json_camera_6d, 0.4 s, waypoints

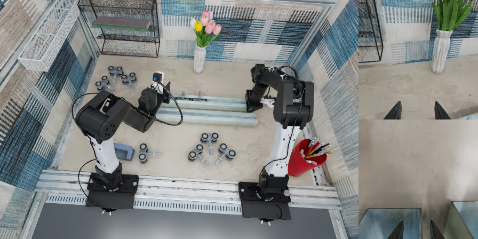R 350 -53 1037, -2 54 84, -6 84 -54, 28. L -63 -166 936, 32 -76 57, 95 27 -18, 36. Camera 877, 2 -51 -86
{"right": {"position": [0.350, -0.053, 1.037], "rotation": [0.998, 0.064, -0.015, -0.062, 0.841, -0.538], "gripper": 0.028}, "left": {"position": [-0.063, -0.166, 0.936], "rotation": [0.011, -0.596, -0.803, 0.946, 0.267, -0.185], "gripper": 0.036}}

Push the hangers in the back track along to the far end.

{"right": {"position": [0.341, -0.095, 0.975], "rotation": [1.000, 0.005, 0.013, 0.003, 0.863, -0.504], "gripper": 0.027}, "left": {"position": [-0.077, -0.153, 0.931], "rotation": [-0.136, -0.804, -0.579, 0.941, 0.077, -0.328], "gripper": 0.039}}
